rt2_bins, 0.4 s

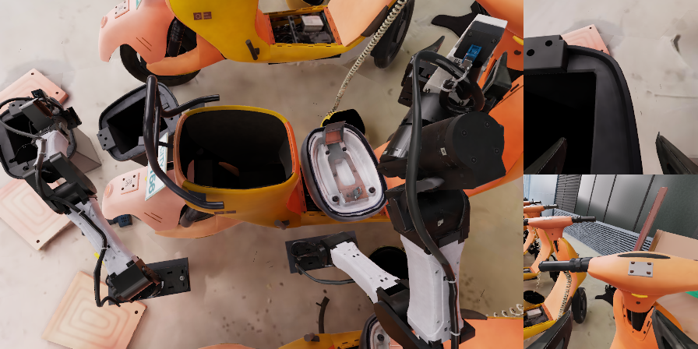R 261 -342 1012, 74 -66 13, -67 -68 29, 71. L 609 577 334, 65 31 -69, 35 -93 -10, 79. Camera 51 2 1321, 24 -11 -96, -15 -98 8

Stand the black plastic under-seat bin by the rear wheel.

0 128 128 128 128 128 128 54 107 117 171 128 127 128 34
